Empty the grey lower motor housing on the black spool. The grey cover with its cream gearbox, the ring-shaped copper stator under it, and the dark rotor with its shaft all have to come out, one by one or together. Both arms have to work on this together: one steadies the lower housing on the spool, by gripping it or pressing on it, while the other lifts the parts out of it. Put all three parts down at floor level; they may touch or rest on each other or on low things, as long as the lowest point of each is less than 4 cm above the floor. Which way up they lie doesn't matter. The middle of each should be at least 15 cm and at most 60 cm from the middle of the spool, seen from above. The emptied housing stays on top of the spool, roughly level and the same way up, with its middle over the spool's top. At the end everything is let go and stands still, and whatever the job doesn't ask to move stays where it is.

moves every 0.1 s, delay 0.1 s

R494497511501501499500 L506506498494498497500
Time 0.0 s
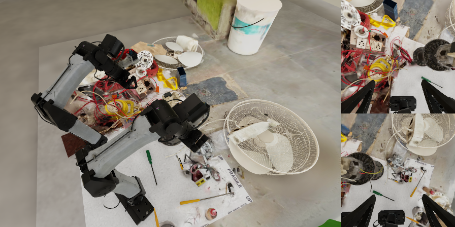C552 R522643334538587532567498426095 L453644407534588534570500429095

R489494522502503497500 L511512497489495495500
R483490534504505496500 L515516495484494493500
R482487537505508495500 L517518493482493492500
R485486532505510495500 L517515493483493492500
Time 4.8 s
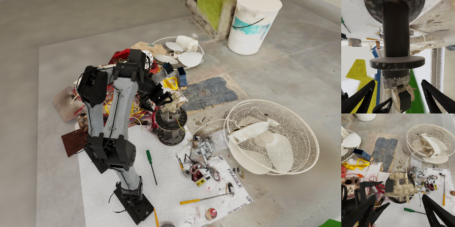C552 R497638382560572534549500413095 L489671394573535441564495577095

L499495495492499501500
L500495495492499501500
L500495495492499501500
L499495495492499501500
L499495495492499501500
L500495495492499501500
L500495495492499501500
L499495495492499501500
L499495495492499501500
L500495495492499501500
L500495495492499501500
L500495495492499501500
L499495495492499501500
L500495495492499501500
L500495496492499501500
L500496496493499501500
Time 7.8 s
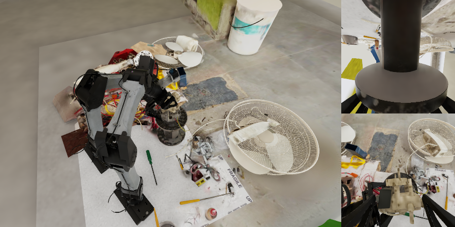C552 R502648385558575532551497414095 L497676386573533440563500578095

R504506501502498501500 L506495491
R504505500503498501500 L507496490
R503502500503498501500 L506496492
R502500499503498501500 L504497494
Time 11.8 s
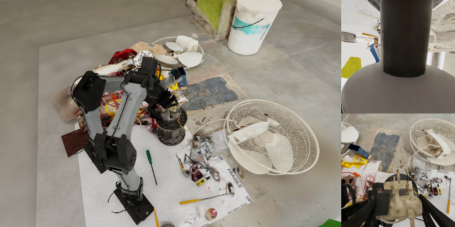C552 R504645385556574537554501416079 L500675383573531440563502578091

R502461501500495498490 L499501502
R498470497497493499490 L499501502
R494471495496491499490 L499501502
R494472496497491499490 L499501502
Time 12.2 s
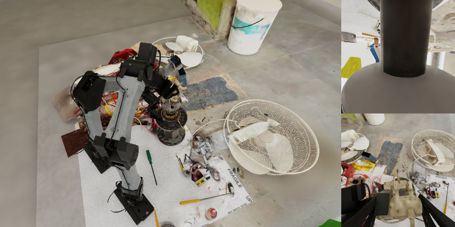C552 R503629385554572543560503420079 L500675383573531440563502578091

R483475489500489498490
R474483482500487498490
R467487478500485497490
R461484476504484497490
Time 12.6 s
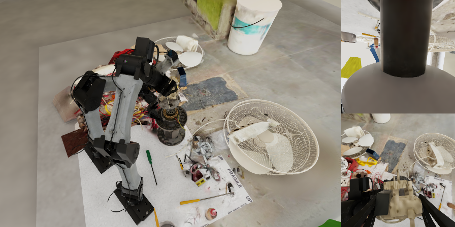C552 R498625381549573547568501427079 L500675383573531440563502578091

R459483475506484496490
R460485477507484496490
R472487489507488497490
R473488492508489497490
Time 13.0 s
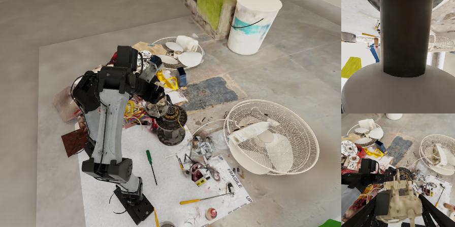C552 R485623371542572555579500439079 L500675382573531440563502578091

R471489492508489497490
R463491487508486497490
R474486489509491497490
R477488488509491497490
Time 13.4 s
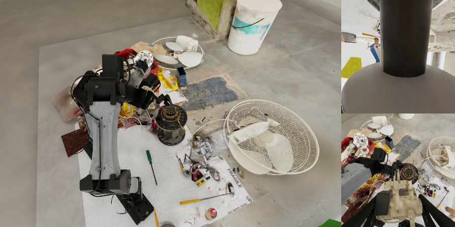C552 R475624367534571561587501451079 L500675382573531439563502577091

R476493488509491497490
R468500487507488497490
R477496492508492498490
R482501497508494499490
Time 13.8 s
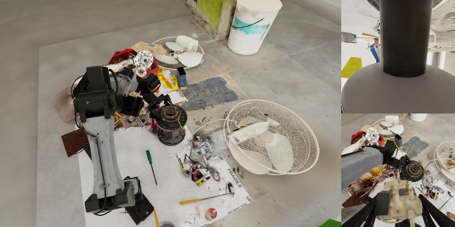C552 R464626359524569568594500467079 L500675382573531439563501577091

R484511501507494499490
R478520501506490499490
R480524505507489501490
R484524511508490502490
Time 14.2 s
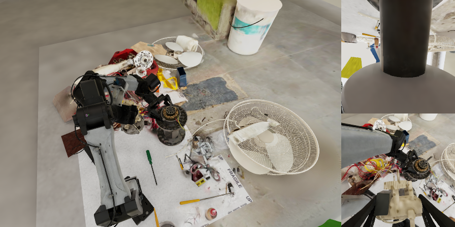C552 R459637356518570569597497476079 L500675382573531439563501577091

R486525515507489502490
R487511517508491502490
R488511519507491502490
R488514519508491503490
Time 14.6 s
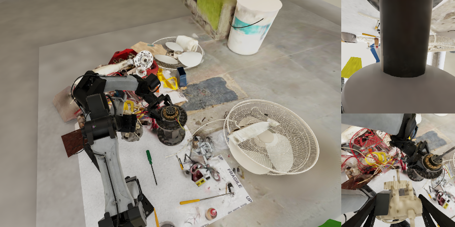C552 R457648356513572569599497485079 L500675382573531439563502577091

R489523518506490503490
R490514516506491502490
R489512518507490503490
R487513520508489503490
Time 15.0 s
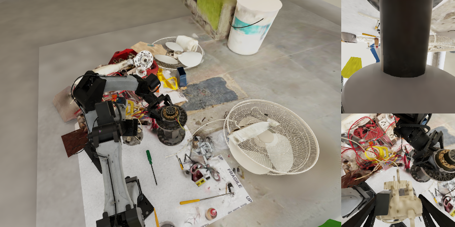C552 R455660358506574567600498493079 L500675382573531439563502577091

R488523519507489503490
R489513517507491502490
R488512518507490502490
R488512520508490503490
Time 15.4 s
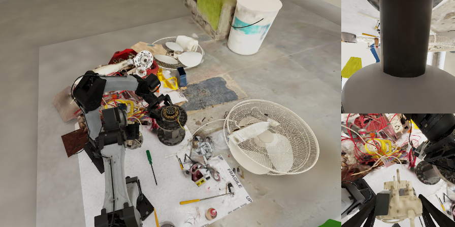C552 R453672359500576565600498502079 L500675382573531439563502577091

R488522521507489503490
R490515518507491502490
R487514520508491502490
R486514524508491502490
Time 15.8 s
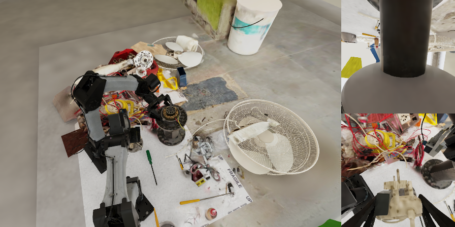C552 R452683360494577564600499510079 L500675382573531439563502577091

R486521524507491502490
R486521524507494502490
R486514525509496503490
R486505526510497503490
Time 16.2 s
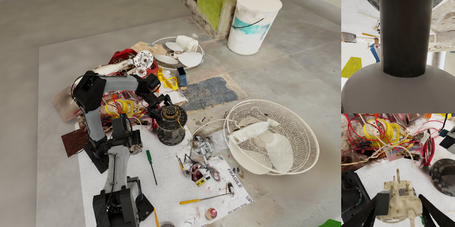C552 R450694362492579561599499514079 L500675382573531439563502577091

R488500524510498503490
R490498520510498503490
R492498516509499503490
R492495514508499502490
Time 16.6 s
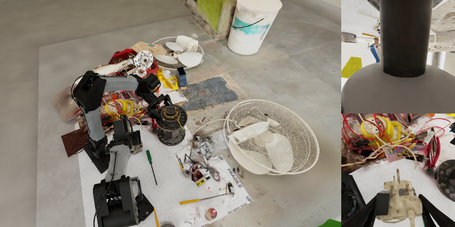C552 R449700365491577563599499515079 L500675382573531439563502577091

R493494513507499502490
R493496512506499502490
R493498511505499502490
R494500510504499502490
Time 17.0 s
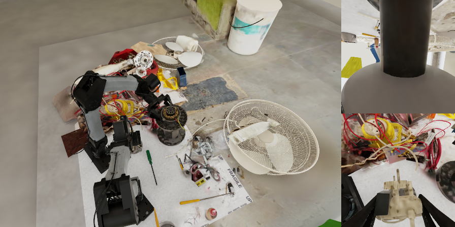C552 R448700366490575565599500515079 L500675382573531439563502577091

R494503508504499502490
R494504506503499502490
R495504505
R496504504
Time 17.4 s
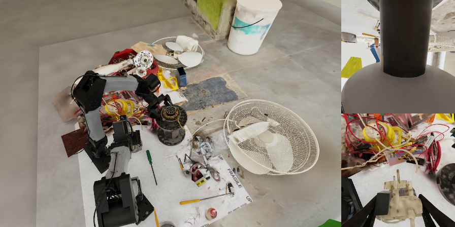C552 R448700368490573568599500516079 L500675382573531439563502577091

R496504503
R496504503
R496504503
R496504503
R496504503
R496504503
R496504503500499501516
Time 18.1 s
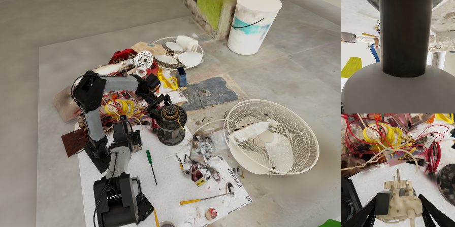C552 R448700368490573568599500516079 L500675382573531439563502577091

R496504503500499501516
R496504503500499501515
R497503502
R497501502
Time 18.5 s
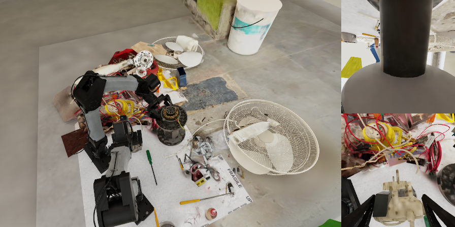C552 R448701368490573568599500516094 L500675382573531439563502577091

R497502501
R498487500501501500500
R499473499502502500500
R505453499506505500500
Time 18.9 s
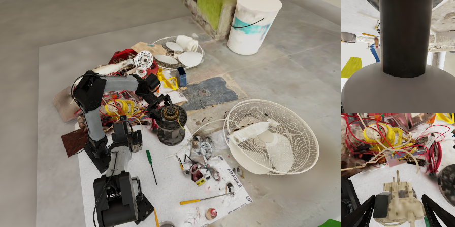C552 R448701368489573568599500516094 L500675382573531439563502577091

R511435501510509500500
R522438501512513498500
R531449499512517497500
R538462499512519497500
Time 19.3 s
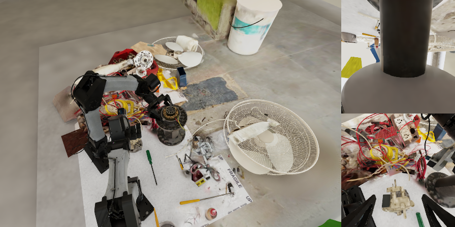C552 R450682369493562578600498510094 L500675382573531439563502577091

R542464500514520497500
R545460503517520497500
R545458504518520498500
R545460505518518498500
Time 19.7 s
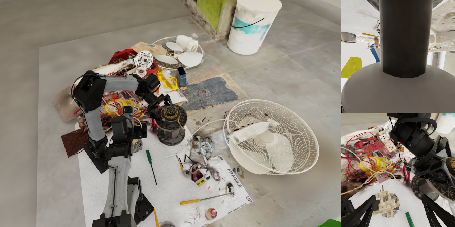C552 R464671369513549586599496488094 L500675382573531439563502577091

R544464506517516497500
R539469506516513497500
R538474506514510497500
R538477505513508497500
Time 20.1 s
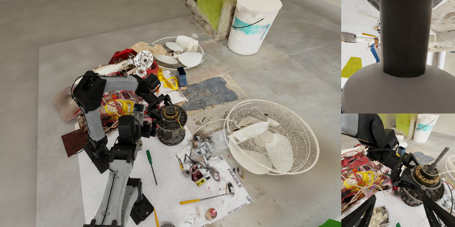C552 R478663370529536589595497470094 L500675382573531439563502577091

R540477506513508497500
R524481506511503497500
R523483510510501497500
R527486513509501498500
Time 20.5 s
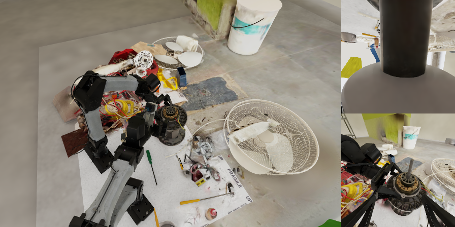C552 R489659369539527588592499460094 L500675382573531439563502577091

R532487514509503498500
R525489518508501498500
R515488521508499497500
R511487521507498497500
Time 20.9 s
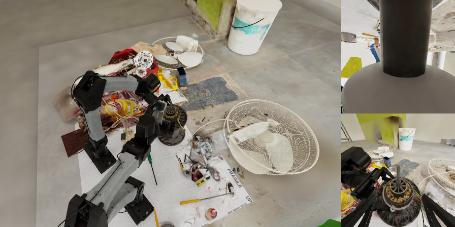C552 R499660374543524587590501456094 L500675382573531439563502577091

R509486517507499497500
R508485514506499497500
R506483513506499497500
R506483513505499497500
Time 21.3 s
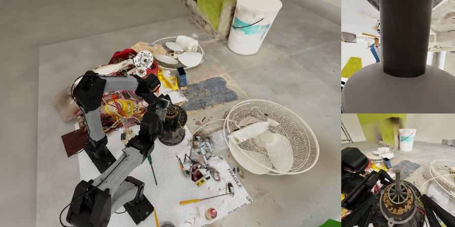C552 R501661378542523588590501456094 L500675382573531439563502577091

R506483513505499497500
R507482513505499497500
R507481513505500497500
R506483511505500497500
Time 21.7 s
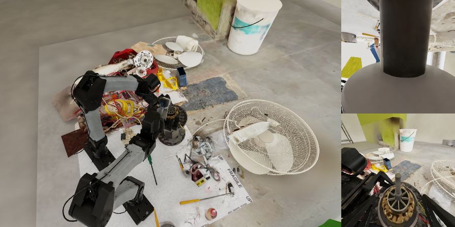C552 R503662381542522588590501457094 L500675382573531439563502577091

R504483509504500498500
R502485506504499498500
R502485505503499498500
R502486505503499498500
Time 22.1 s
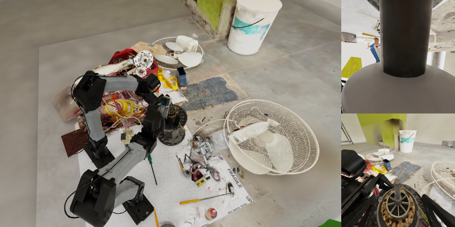C552 R503661382542522588590501457094 L500675382573531439563502577091

R502486505503500498500
R502486505503500498500
R502486505503500498500
R502486505503500498500
R502486505503499498500
R502487504503500498500
R501489503503500498500
R502490503503500498500
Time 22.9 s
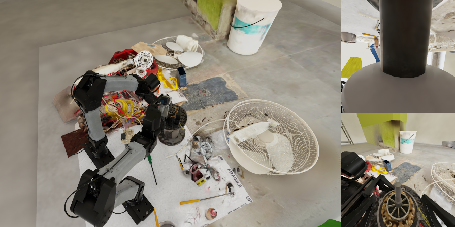C552 R503660382542521588590501457094 L500675382573531439563502577091

R501490503
R501491503
R501492503
R501492503
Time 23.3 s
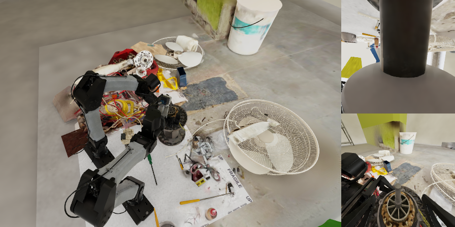C552 R503659382542520589590501457094 L500675382573531439563502577091

R501493503
R501493502
R500493502
R500494501
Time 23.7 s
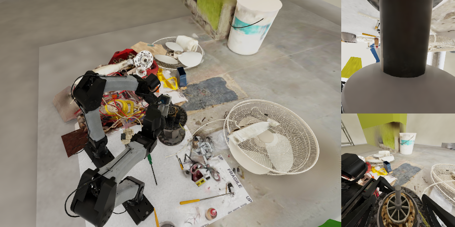C552 R503659383542519589590501457094 L500675382573531439563502577091

R500494501
R501495501
R500495501
R500495501
R500495501
R501495501501500500460
R500495501501500500460
R500496501501500500460
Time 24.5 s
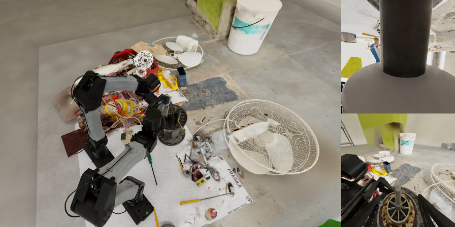C552 R504658383542518589590501457055 L500675382573531439563502577091

R500498500500500500460
R500499500500500500460
R500499500500500500473
R500499500500500500490
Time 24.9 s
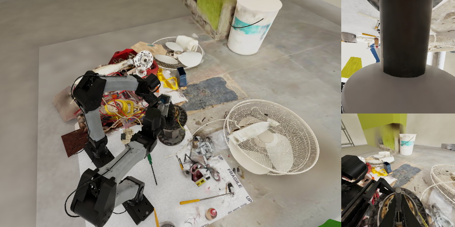C552 R503658383542518589590501457009 L500675382573531439563502577091

R500499500500500500494
R500499500500500500494
R500499500500500500494
R500484501505500498494
R499470502511500495494
R499457501511500495494
R500444500511500495494
R500429500511500495494
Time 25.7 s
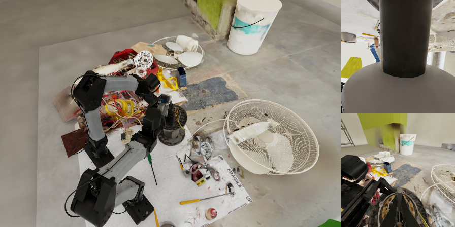C552 R503657383542519589590501457007 L500675382573531439563502577091

R499419498511500495494
R498414496512500495494
R498429495512500494494
R498433495511501495494
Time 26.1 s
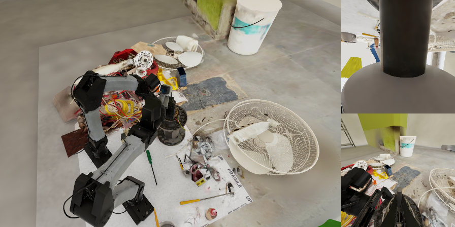C552 R504641384542518589591501458007 L500675383573531439563501577091

R498438490507500497494
R498434485503500498494
R499446473497500500494
R499467463491500503494
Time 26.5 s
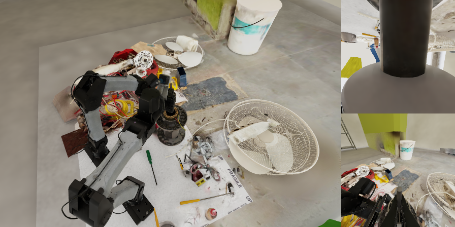C552 R504629382542518589590500457007 L500675383573531439563501577091

R498493455484499506494
R494509452480498508494
R491509462484496506494
R489510463485495506494
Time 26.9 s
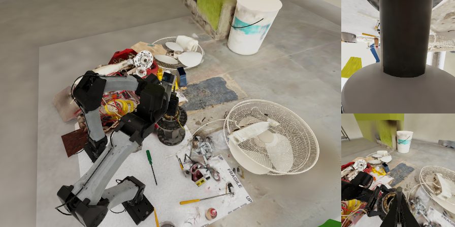C552 R506627370543535583589499455007 L500675383573531439563501577091

R489508462485494506494
R490503467488495504494
R490504467488495504494
R489512467485494506494
